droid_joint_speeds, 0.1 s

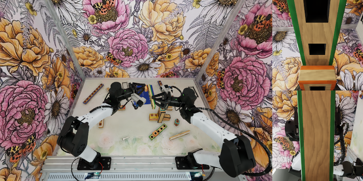R joints 19 73 47 27 -63 88, 276 -52 308, 15 99 0, 4 -1 -100, 31. L joints -27 90 59 32 37 91, 367 -1 311, 42 -91 3, 4 -1 -100, 30. Camera -124 54 866, 64 -1 -77, -1 -100 1

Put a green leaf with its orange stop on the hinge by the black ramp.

[0.06, 0.00, 0.04, -0.13, -0.18, -0.06, 1.00, -0.06, 0.04, 0.03, 0.01, 0.00, 0.00, 1.00]
